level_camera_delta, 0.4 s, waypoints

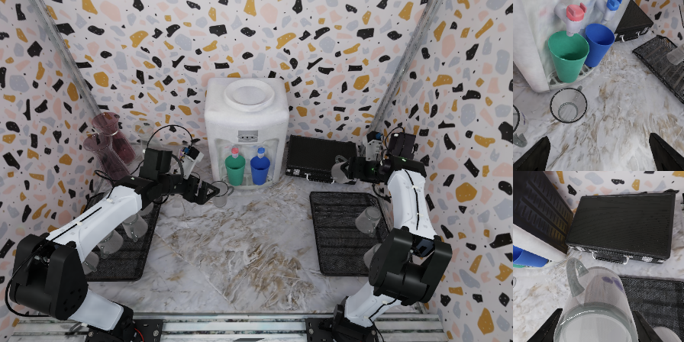R 337 631 558, -25 69 67, 96 28 7, 64. L -138 673 504, 66 58 48, 73 -33 -60, 97. Camera 872, 3 76 65, 100 -4 0

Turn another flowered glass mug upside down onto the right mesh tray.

R560531497451474459484 L480556525496495557501
